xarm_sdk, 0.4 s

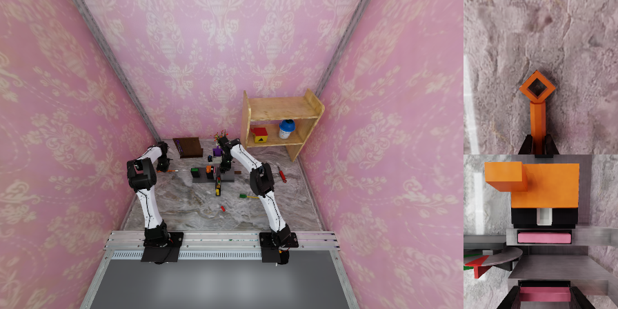R 397 9 103, -2 34 -94, 100 2 -2, 43. L 434 433 15, -1 25 -97, 100 1 0, 11. Camera -111 -54 898, 62 0 -79, 0 -100 0
right.set_servo_cartesian([397.1, 9.2, 103.3, -179.1, -20.0, 90.6])
right.set_gripper_position(396)
left.set_servo_cartesian([434.0, 433.2, 14.6, -179.8, -14.5, 90.6])
left.set_gripper_position(102)

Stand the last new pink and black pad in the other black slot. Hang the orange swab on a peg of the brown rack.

right.set_servo_cartesian([395.9, 8.2, 95.5, -179.6, -20.5, 90.4])
right.set_gripper_position(354)
left.set_servo_cartesian([433.8, 433.1, 14.6, -179.7, -14.5, 90.6])
left.set_gripper_position(22)
